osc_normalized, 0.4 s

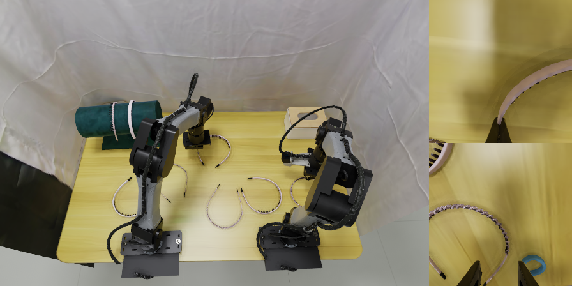R 205 -330 62, -2 0 -100, 95 -31 -1, 38. L 346 73 21, -2 1 -100, 7 -100 -1, 2. Camera -161 26 925, 51 -2 -86, -5 -100 0

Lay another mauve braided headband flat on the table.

[0.013, -0.034, -0.051, 0.003, -0.004, 0.092, 0.18, 0.002, -0.001, 0.075, 0.000, 0.000, 0.000, 1.00]
